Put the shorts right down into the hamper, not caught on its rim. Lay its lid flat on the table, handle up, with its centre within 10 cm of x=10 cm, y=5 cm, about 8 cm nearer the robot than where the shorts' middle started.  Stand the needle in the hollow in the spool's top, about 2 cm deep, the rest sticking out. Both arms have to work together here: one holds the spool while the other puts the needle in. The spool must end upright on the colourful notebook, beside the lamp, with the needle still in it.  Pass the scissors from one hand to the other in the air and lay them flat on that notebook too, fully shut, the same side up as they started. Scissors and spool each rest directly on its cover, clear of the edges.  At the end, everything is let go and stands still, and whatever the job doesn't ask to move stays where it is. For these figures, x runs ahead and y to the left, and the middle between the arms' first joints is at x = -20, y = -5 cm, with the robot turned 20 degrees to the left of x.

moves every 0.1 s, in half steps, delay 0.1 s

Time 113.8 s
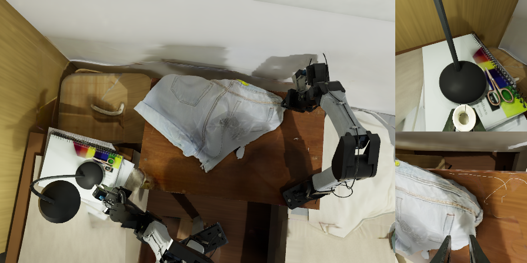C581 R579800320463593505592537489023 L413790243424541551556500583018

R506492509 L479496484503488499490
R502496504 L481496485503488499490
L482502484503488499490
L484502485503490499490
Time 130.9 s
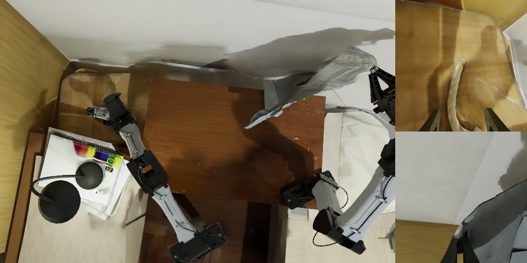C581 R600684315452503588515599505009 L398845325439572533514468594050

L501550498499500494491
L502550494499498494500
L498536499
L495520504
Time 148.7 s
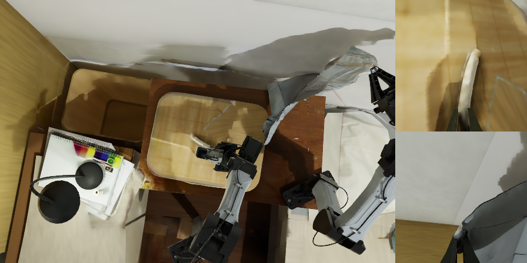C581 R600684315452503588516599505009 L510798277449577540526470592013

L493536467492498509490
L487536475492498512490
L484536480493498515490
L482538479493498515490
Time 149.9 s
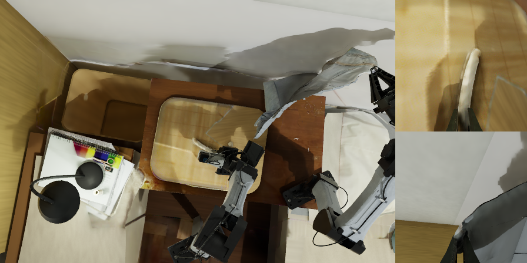C581 R600684315452503588515599505009 L511806275449576540525469592013

L485524476489500510490
L485524476489500510490
L485524476489500510490
L485520479492498509490
L490512486496498507490
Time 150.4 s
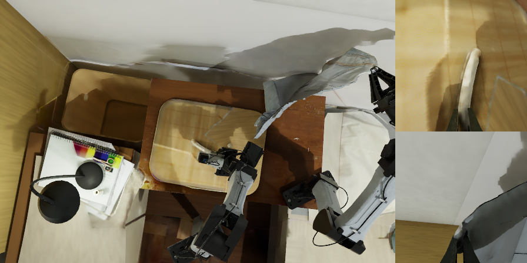C581 R600684315452503588515599505009 L510808274448576538526472592013

L494506491497498505490
L495504492
L496504495
L496504495
L496504495
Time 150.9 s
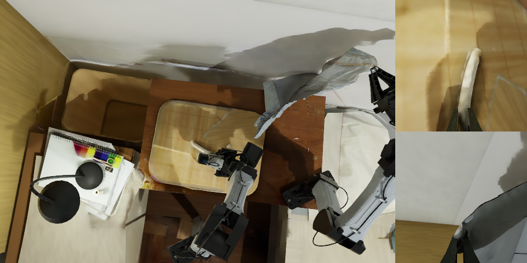C581 R600684315452503588515599505009 L510808273447576537526473593013

L498504496
L498504496
L498504496
L498504496
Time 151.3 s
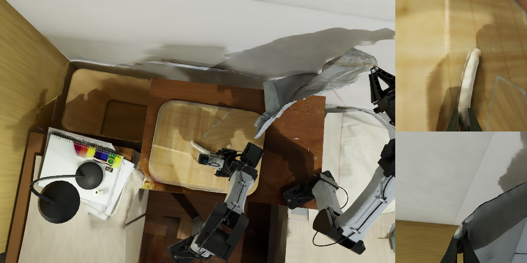C581 R600684315452503588515599505009 L510808273446575538526472592013

L498504496
L498504496497502501540
L499504497497502501540
L499502497497502498540
L506510494493502493525
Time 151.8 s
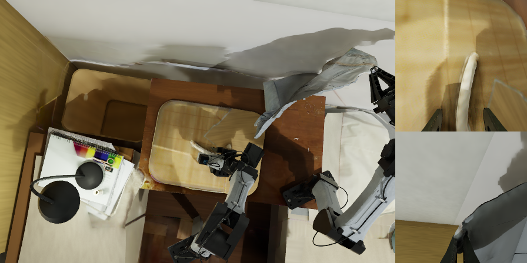C581 R600684315452503588515599505009 L509807274443572539527471592055

L509512494493502493516
L511516490492502490505
L511516490492502490500
L511516490492502490500
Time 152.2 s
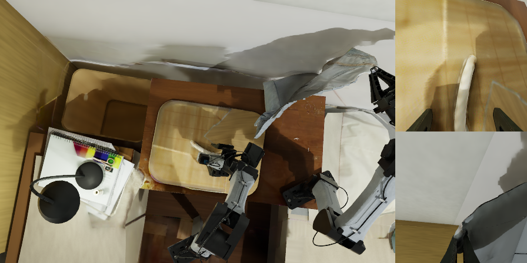C581 R600684315452503588515599505009 L509806274442571540527471592075

L511516490492502490500
L511486490492504490500
L510456492492504490500
L513438501498504489500
L522406528510510488500
L524382548520516491500
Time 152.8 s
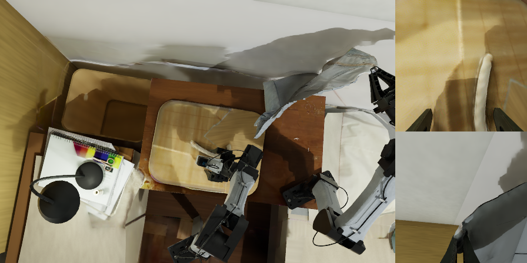C581 R600684315452503588515599505009 L508805268442576531528483595075

L520370551520522494500
L515396543518518495500
R496506500501498498492 L514398545517526499500
R491510499 L512392548515532502500
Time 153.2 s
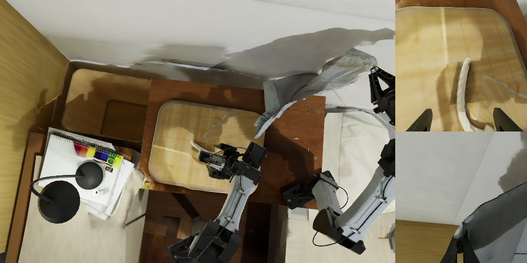C581 R600684315452503588515599505009 L510794272447576537535480591075

R490512501500496500492 L510394547515532502500
R487516501500494500492 L513382551518538505500
R483520501500492500492 L513380551517544506500
R477524499500490500492 L516370557517550506500
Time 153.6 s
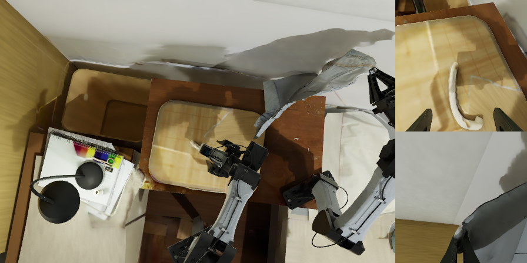C581 R600686315451503587516599506009 L511784275451574546550481584075

R472524499500488500492 L515364559519554507500
R471526498500488500492 L514364556518556509500
R469528497500488500492 L514364552516556512500
R469528497500488500492 L515362550516556512500
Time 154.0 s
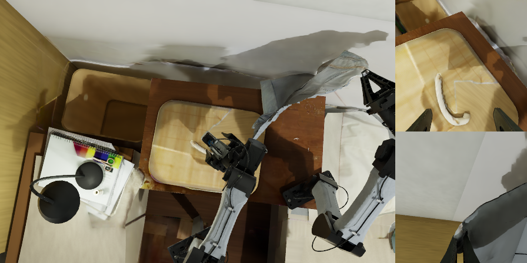C581 R596689314448502585516598507009 L512772282462572559570481569075

R468528498500488500492 L518360550517558511500
R469528500499488502492 L517356548518558509500
R472530499499488502492 L518354547521558508500
R474530500499488502492 L520352543521558508500
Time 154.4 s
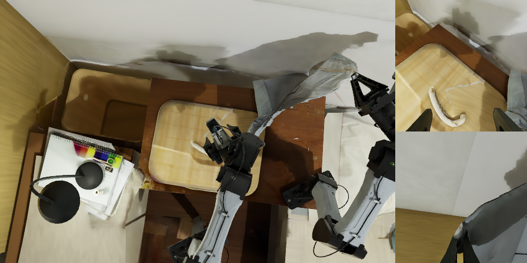C581 R592692314443502582516598509009 L514759289475570567586485548075

R472528499499488502492 L520352539522560510500
R469528497499488502492 L520354536521560511500
R467528496499488502492 L519362533519560512500
R469528497499488502492 L527370532517560511500
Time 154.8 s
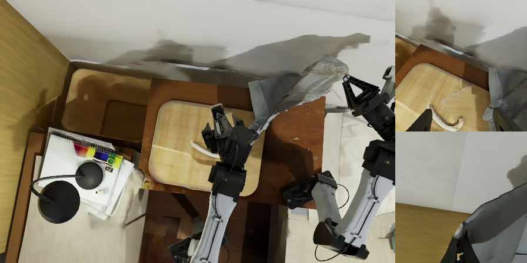C581 R588696313438501579516598511009 L515743295491567574596486524075

R472530499499488502492 L533380530517560511500
R474532500498490503492 L540384526517562511500
R472534499498490503492 L545382522520562510500
R469534500496488502492 L557384515521562508500
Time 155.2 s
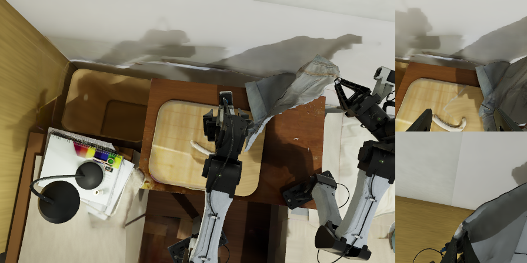C581 R584699313434500575517597515009 L519731300508567574600491497075

R471538501493490503492 L564388508522560507500
R473540504493490503492 L575396498523558505500
R475544506491490504492 L585402490524556503500
R481536507491492504492 L567418488521544501500
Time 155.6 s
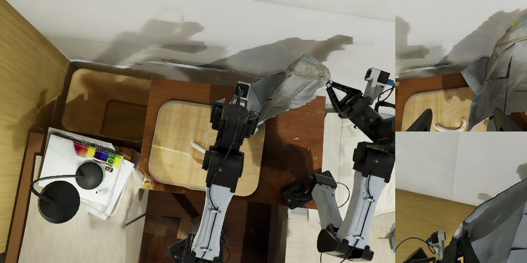C581 R580702312430499571516597518009 L527721302525567570595494471075

R482532505493494503492 L575428479521540501500
R482528503496494502492 L581438473520538498500
R482528503496494502492 L587440468518536497500
R485524502493496503492 L564444474517528496500
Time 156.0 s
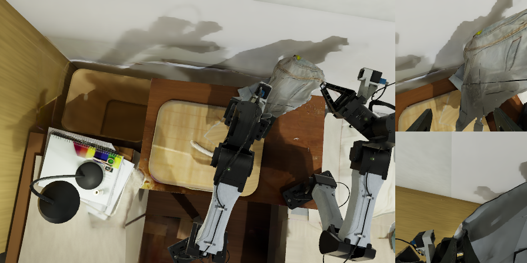C581 R578705312427499569515597518009 L537718301536566566589496455075

R486522503493496503492 L550446477517522496500
R489520502494496501492 L544450479517518496500
R489522502494496501492 L547450475517518496500
R488520504 L541452476517516496500
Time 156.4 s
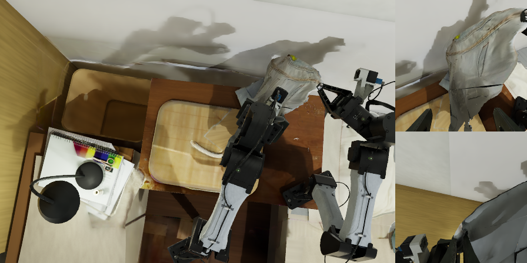C581 R576706312426499567515597518009 L547716298544566561583496445075

R488520504 L533452481516512494500
R491520504 L527452484516512494500
R492518505 L526454486516510494500
R492518505 L525454487516510494500
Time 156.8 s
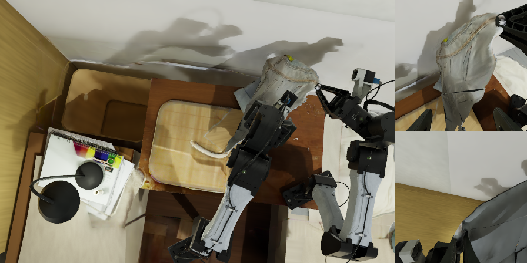C581 R575707311425499566515597518009 L552716296546566559581496441075

R491518504496498502492 L526454486515510495500
R492518505 L525454487516510494500
R493516503 L519454488516508494500
R495514504 L512452489515506495500
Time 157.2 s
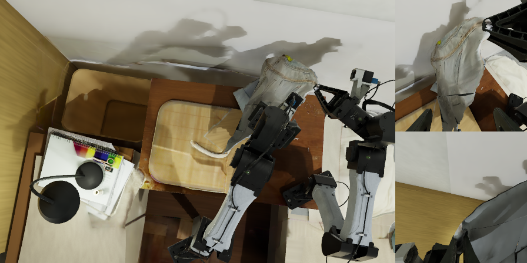C581 R574708311424499565515597518009 L555716295548566558579496439075

R495514504 L508454491515506495500
R495514504 L507452493516506494500
R495514504 L505454492516506494500
R496512502 L505454492516506494500
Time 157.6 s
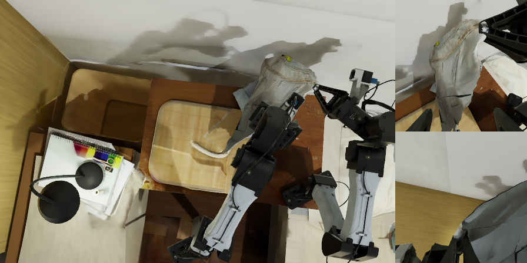C581 R574709311424499565514597518009 L555716295548566558579496438075

R499506502 L505456492515504495500
L502460489512504496500
L501468491509502496500
L497482493
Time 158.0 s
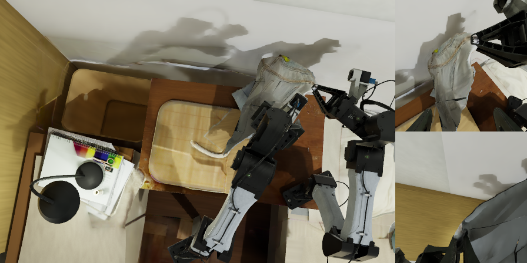C581 R574710312424500565514598517009 L556713295550562560577498437075

L497488493
L497490493
L499494494
L498500499
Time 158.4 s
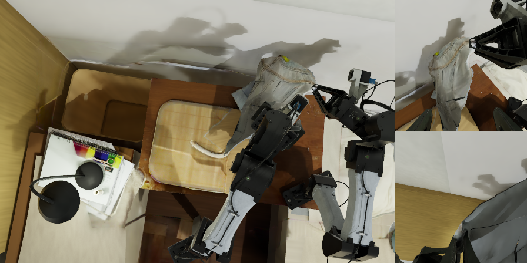C581 R574710312424500565514598516009 L556711294551561561577499436075

hold
L499504502
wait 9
L516514520
L528522534
L530524535
L533536542
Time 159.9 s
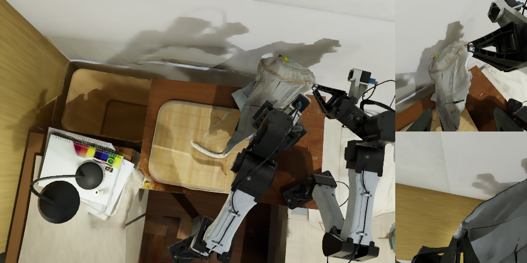C581 R574710312424500565514598516009 L558710295552559561577499436075

L529536540
L527530539
L520526532
L517524530
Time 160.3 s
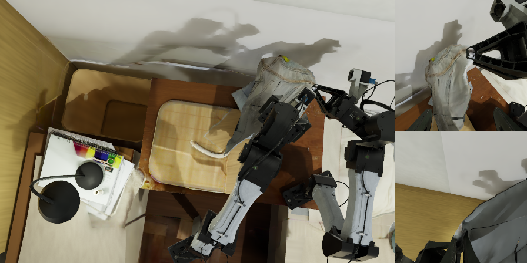C581 R574710312424500565514598516009 L562714299553560560576499435075

L515522529
L515524529
L515526529
L516528527
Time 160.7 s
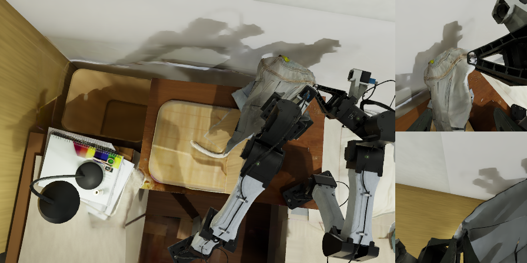C581 R574710312424500565514598516009 L564715301553560560576499435075

L516526527
L514524523
L509524520
L507520519
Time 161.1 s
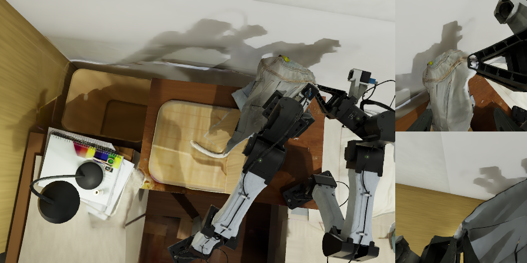C581 R574710312424500565514598516009 L565717303553560560576499435075

L506518516
L505520515
L505520515
L506518513
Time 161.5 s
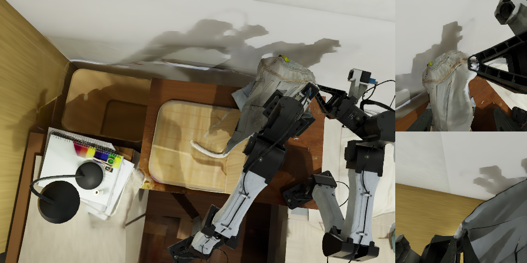C581 R574710312424500565514598516009 L565717303553560561576499435075

L504514509
L501506506
hold
hold
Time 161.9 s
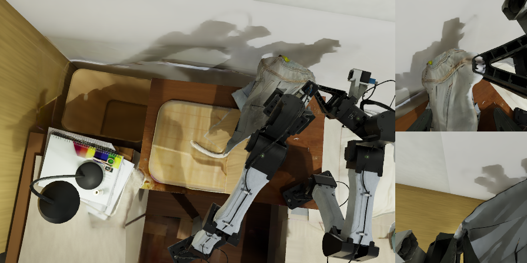C581 R574710312424500565514598516009 L566719305551561560577499436075

hold
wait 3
L500498500501500498460
L500498500501500498460
L498502496500500500460
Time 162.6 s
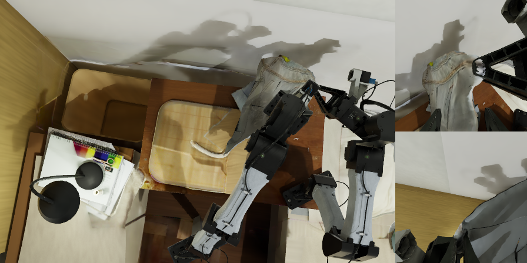C581 R574710312424500565514598516009 L566719305552560561577499436045

L494504498497500501464
L489504498497498501474
R498496496 L487500499495496497479
R498496496 L487500499495494497481
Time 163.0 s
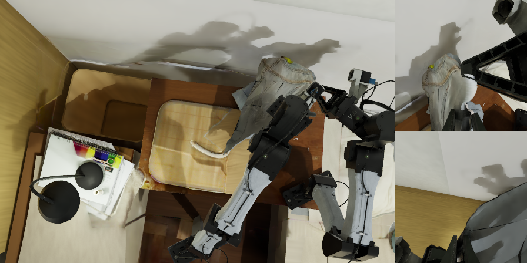C581 R574710312425500566514598515009 L568719305553560561575501434020

R498496496 L487500499495494497481
R498496496 L487500499495494497481
R498496496 L488500500495496497490
R498496496 L490500501495496497490
R498496499 L490500501497496498490
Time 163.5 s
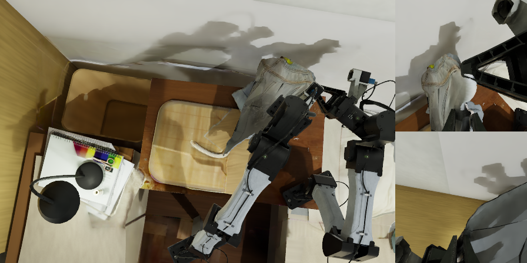C581 R574710312425500566513598515009 L568719304553560560575500434019

R500494500 L491498504
R501494498 L492498505
R503494499 L493498503
R503494499 L493498503
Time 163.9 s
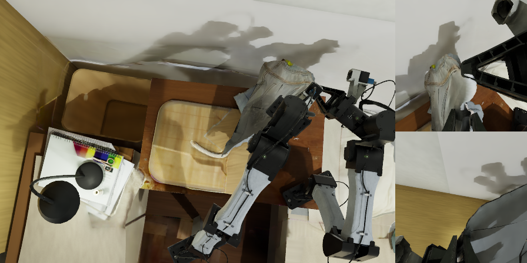C581 R574711312424501565513598515009 L568719304553560560575500434019

R503494499 L492498505
R503494499 L493498503
R501494498 L492498505
R501494498 L493498503
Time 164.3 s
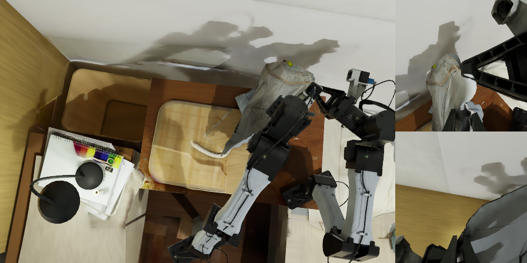C581 R574711312424501565513598515009 L568719304553560560575500434019

R503494499504500498522 L493498503
R503494499504500498522 L492498505
R502494501503500499515 L498496503502498501489
R504496505 L520490494508508503491
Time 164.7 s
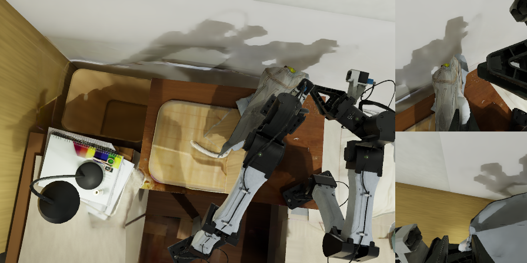C581 R573710311423500564513598516029 L563721306549562561580495440009

R505498508 L531488489510514504491
R505498508 L527488491510514504491
R503498507 L520488494510510504491
R502496504 L513488499509508501491
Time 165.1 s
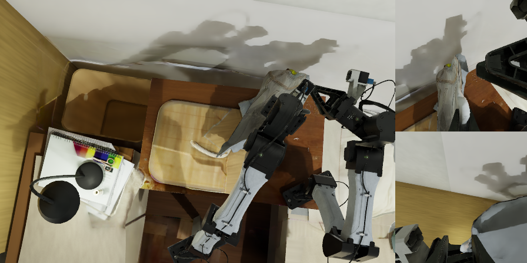C581 R573710311423500563513598516029 L564720305550562560579496439009

R503496502 L508492503504504500491
R503498502 L503494502
hold
L502508501
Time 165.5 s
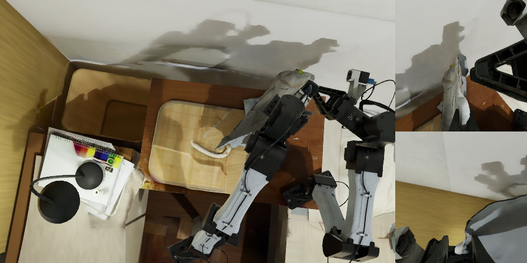C581 R573709311423499563513598517029 L565718305551560562577499437009

L502512501
L502512501
L501508498
L501504498
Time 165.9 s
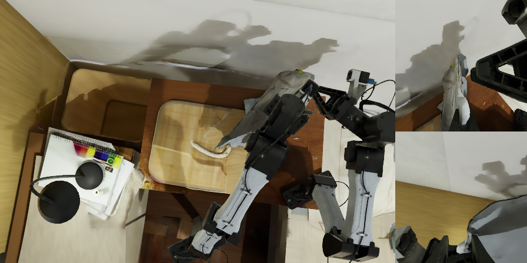C581 R573709311423499563513598517029 L566718305551560561577499437009

hold
hold
hold
hold
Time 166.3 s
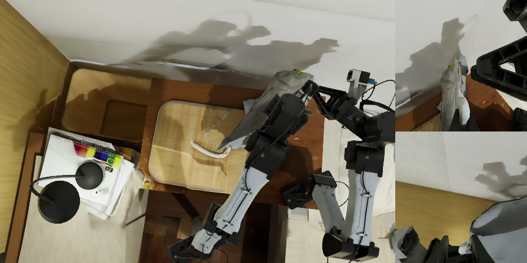C581 R573709311423499564513598517029 L566719305551561561577499436009

hold
R529502499501504498500
R559502497501506498500
R555502492
R544500487501506498500 L489496495493496488491
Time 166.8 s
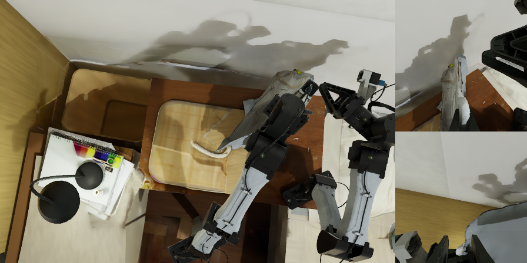C581 R581709312429499570515598516029 L566719305551561561577499436009

R544500487501516498500 L478494493484490480491
R554500494500528500500 L467492488476486471491
R557502496500536500500 L453480484473480464491
R559504500500540500500 L444474481471476460491
